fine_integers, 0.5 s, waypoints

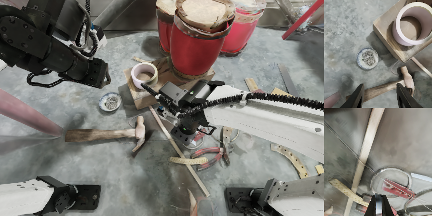R 200 -76 65, -1 -2 -100, 80 -60 0, 9. L 321 191 225, 39 -10 -92, -26 -96 -1, 48. Camera 55 0 562, 45 1 -89, 2 -100 -1
20015,-7576,6481,27978,14039,-272,935,32104,19112,22545,30027,-4052,6256,4769

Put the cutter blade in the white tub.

31212,-21645,10865,30015,9921,7344,204,32107,19111,22550,30044,-4035,6261,4808
